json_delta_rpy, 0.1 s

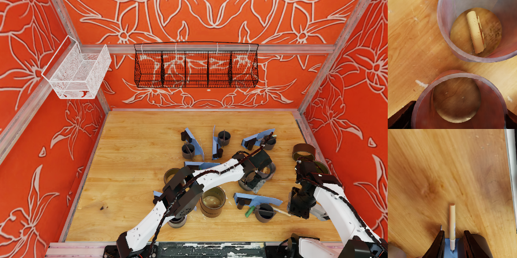R 150 -319 60, 0 0 -100, -92 40 1, 25. L 294 -174 40, 29 -28 -92, -71 -70 -1, 91. Camera -126 68 894, 64 0 -77, 0 -100 0

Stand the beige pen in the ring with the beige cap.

{"right": {"position": {"x": 0.4, "y": 0.6, "z": -3.7}, "rotation": {"roll": 0.0, "pitch": 0.0, "yaw": 0.3}, "grip": 0.26}, "left": {"position": {"x": -0.4, "y": -0.1, "z": -0.1}, "grip": 1.00}}
